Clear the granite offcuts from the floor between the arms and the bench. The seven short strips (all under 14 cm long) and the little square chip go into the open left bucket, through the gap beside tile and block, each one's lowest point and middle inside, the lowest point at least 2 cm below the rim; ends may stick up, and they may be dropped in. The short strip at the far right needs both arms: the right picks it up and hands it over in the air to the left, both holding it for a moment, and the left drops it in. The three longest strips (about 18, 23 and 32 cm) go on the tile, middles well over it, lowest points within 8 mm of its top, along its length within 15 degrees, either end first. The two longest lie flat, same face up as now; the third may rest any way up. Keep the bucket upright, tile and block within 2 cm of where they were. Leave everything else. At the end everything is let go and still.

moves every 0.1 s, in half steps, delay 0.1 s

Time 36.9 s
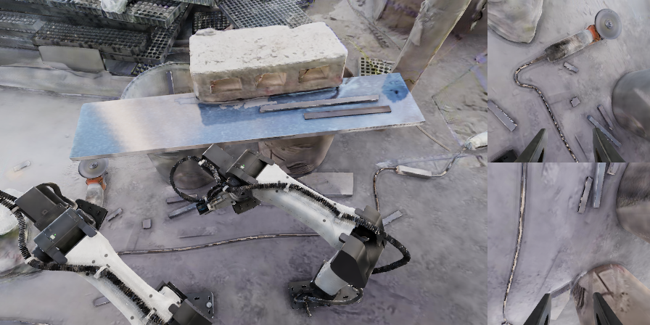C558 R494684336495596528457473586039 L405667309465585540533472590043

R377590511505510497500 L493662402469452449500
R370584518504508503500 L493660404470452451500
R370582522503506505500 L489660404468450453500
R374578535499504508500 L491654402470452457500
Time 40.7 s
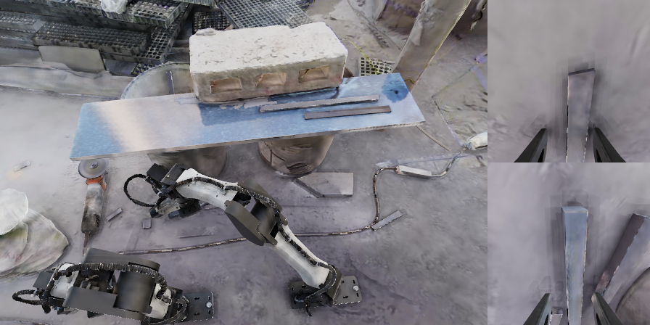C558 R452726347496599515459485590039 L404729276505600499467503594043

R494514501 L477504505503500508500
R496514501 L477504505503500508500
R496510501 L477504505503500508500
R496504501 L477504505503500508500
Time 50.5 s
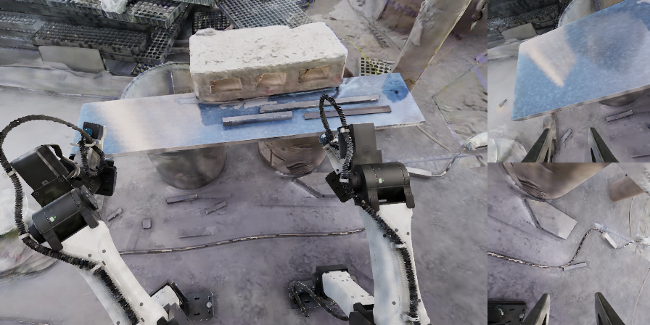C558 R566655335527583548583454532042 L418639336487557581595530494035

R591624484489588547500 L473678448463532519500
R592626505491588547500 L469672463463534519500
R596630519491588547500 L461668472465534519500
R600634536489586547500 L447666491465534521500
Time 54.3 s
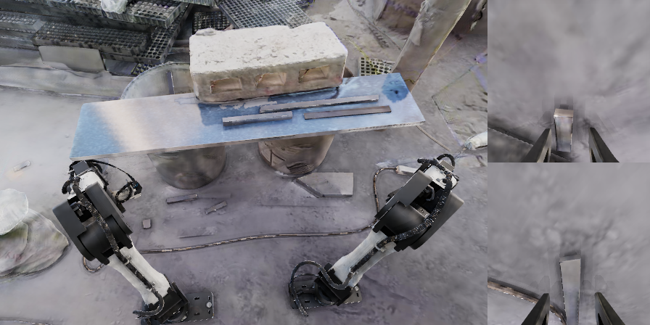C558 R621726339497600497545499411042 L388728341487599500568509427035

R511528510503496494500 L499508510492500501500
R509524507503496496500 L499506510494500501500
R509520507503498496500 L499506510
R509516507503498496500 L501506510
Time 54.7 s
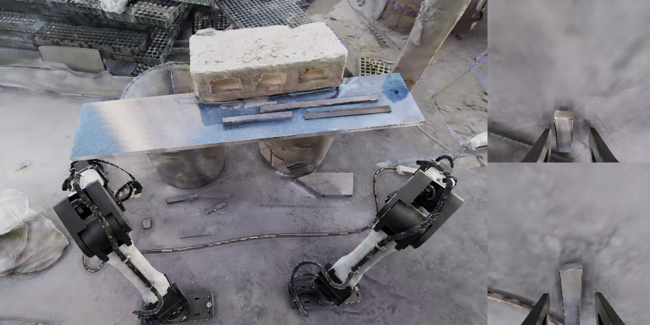C558 R621728339498600498546499411042 L388728341487599496567506426035

R509514507503498494500 L499506510
R509512507503498494500 L499506510
R509512507503498496500 L499506510
R507510507 L499506510
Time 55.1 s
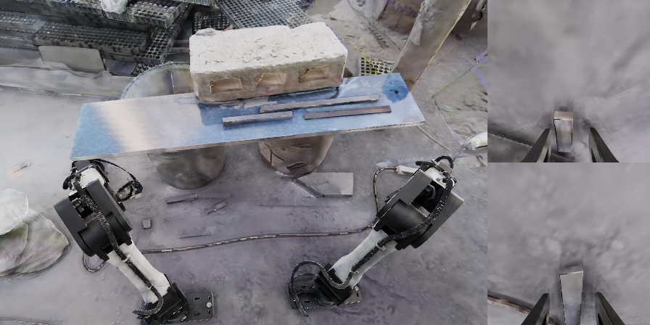C558 R622729339498600498546499411042 L388728341487599494567505426035

R505508505 L499506510
R503504505 L499506510
L499504510
L501506508
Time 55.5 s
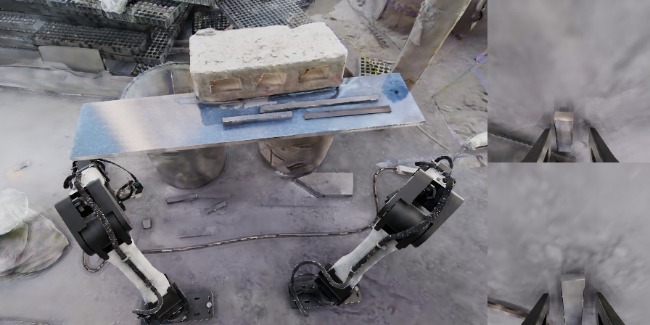C558 R622730340499600499546499411042 L388728341486599493567505426035

L501506508
L499506510
L501506506
L501504506
L499506506
L499504506
L499504506
L499504506
L499504506
L499504506
L499504506
L499504506
R500500500500500500460 L499504506502500500465
R500500500500500500460 L499504506502500500465
R498502498500500500481 L499504508504500501486
R496500497500500500485 L499504506504500501489
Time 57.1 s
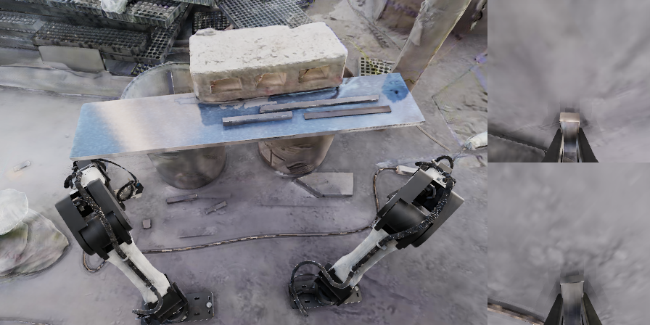C558 R623730340499600499546499411016 L388728341486599493567504426012

R497500495498500500485 L499504508504500501489
R497500495498500502485 L499504506504500501489
R501492492 L502494502
R506486489 L506486499
R512472486 L515474492508500501490
R517460482 L523462483512500502490
R507440481502498500490 L539450469530498504490
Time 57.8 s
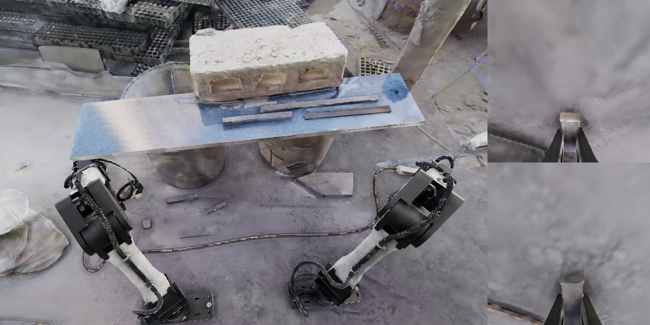C558 R623730340499600499547499412016 L388728341485599494568505427012

R490424482506494503490 L552440459544498506490
R460406484509488505490 L561412454558496504490
R439382489516484504490 L553388467570494506490
R410364492522478505490 L549356479574488504490
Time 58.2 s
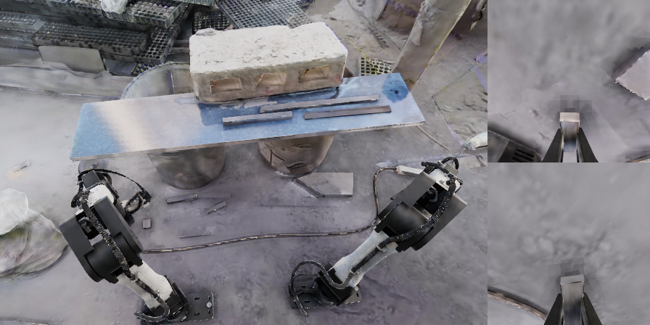C558 R623725338498600500550501413016 L398724331485599507568516429012

R384362490523474509490 L560340478573488500490
R360370489524470513490 L569330483566488493490
R346376491526466516490 L582332477557488484490
R338380486528466518490 L590338476548488476490
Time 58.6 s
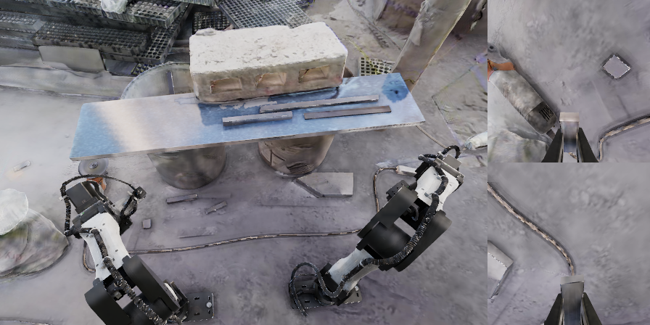C558 R610707338497599512560511421015 L404700328478589540571543444012

R336382485530464518490 L587330484544486474490
R337386481530464518490 L581320495544486474490
R335390479529464520490 L583320501542486474490
R334394475529464520490 L583324510538488471490
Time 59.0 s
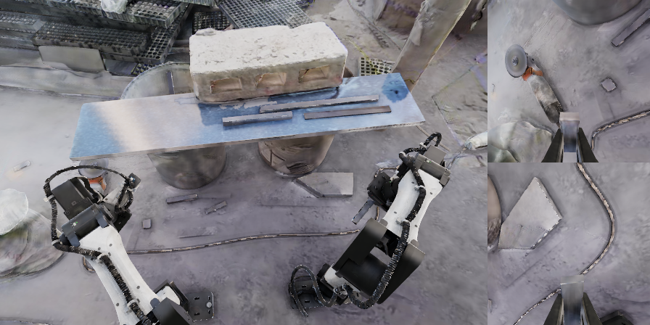C558 R589691339490596526573525436016 L412676328480580556578548460012

R334394473531464523490 L585326516538488471490
R336390473533462523490 L577328525539486469490
R342386474535462523490 L570336532537486467490
R345378478537462525490 L560348549535484465490
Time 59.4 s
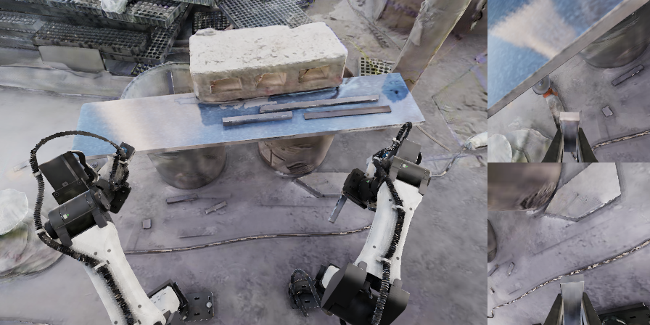C558 R566678338476590536583538459016 L421649335485570570584546473012

R349374483537462525490 L554352560535482467490
R352374489536462529490 L545370581535480467490
R355376496536460529490 L533386595533478468490
R358378506536460531490 L522408614533476468490
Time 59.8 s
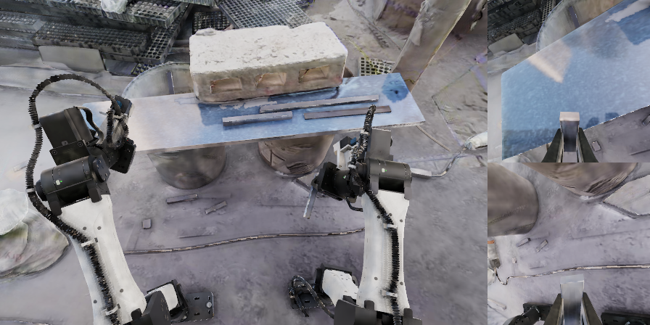C558 R542664338458582539586550488016 L430630351494561579592534481012

R360374519540460532490 L514414629536476471490
R362374533540460532490 L513422639540476473490
R361378543540460532490 L510420643546476476490
R360378545542460534490 L510428645547476478490
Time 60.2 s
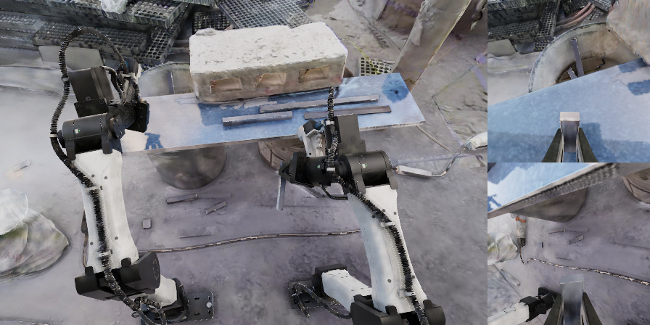C558 R520651340440572536580558516016 L435628375497558581598519490012

R358378545542460534490 L510432647547478478490
R361376541543462536490 L509442641547478478490
R365376538543464536490 L506448634547480480490
R387388527538470534490 L503450607543482484490
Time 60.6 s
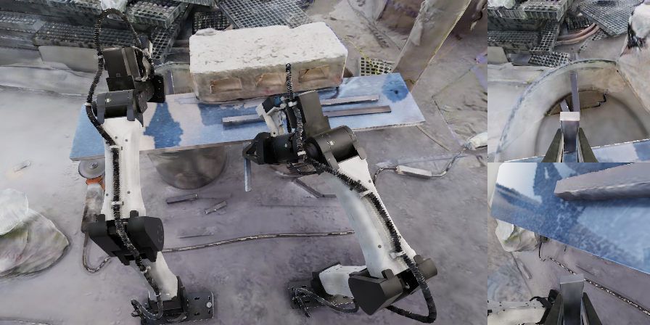C558 R498642348426561529567562540016 L439634401497551586600507499012

R406394519534474531490 L500440587542484488490
R443408506529484526490 L496420544537488493490
R470420496523490521490 L492406515535490497490
R488428488520494519490 L491398495532492500490
